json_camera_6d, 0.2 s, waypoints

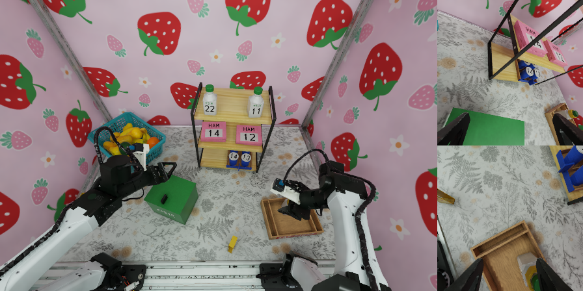R 225 200 641, -48 33 81, 38 -76 53, 57. L -194 78 667, 53 -28 80, 79 -19 -59, 91. Camera 791, 0 -63 -77
{"right": {"position": [0.225, 0.200, 0.641], "rotation": [-0.791, -0.563, -0.239, 0.377, -0.757, 0.534], "gripper": 0.057}, "left": {"position": [-0.194, 0.078, 0.667], "rotation": [-0.318, -0.941, -0.119, 0.785, -0.191, -0.589], "gripper": 0.091}}

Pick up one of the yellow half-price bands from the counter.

{"right": {"position": [0.201, 0.213, 0.634], "rotation": [-0.873, -0.388, -0.295, 0.170, -0.810, 0.561], "gripper": 0.052}, "left": {"position": [-0.194, 0.078, 0.667], "rotation": [-0.318, -0.941, -0.120, 0.785, -0.190, -0.590], "gripper": 0.091}}
